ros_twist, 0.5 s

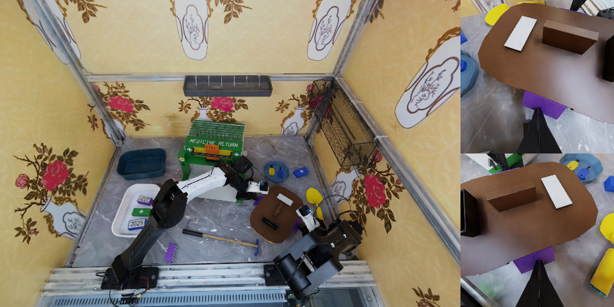R 159 -367 67, 57 35 -74, 53 -85 1, 0. L 296 -193 62, -20 -63 -75, -95 32 -1, 0. Camera -130 -64 895, 64 -2 -77, -2 -100 1

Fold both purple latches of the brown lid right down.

right_twist: {linear: {x: 0.013, y: 0.016, z: -0.017}, angular: {x: 0.00, y: 0.00, z: 0.00}}
right_gripper: {position: 0.000}
left_twist: {linear: {x: -0.011, y: -0.018, z: -0.016}, angular: {x: 0.00, y: 0.00, z: 0.00}}
left_gripper: {position: 0.000}
